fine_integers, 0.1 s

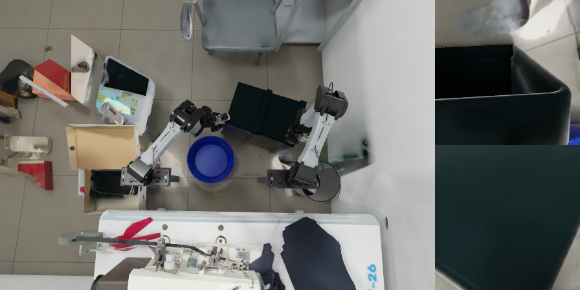R -333 32 410, -22 80 -55, 97 24 -4, 43. L -235 408 435, 5 11 -99, 94 -34 1, 0. Camera 18 -6 1705, -16 0 -99, -2 100 0
-33349,3208,41030,-14025,-17575,-7091,4261,-23516,40840,43482,-25149,-17678,-1702,0

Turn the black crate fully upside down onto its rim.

-33767,5705,44195,-14219,-16651,-7440,4208,-22928,41340,42985,-25173,-17865,-1604,0
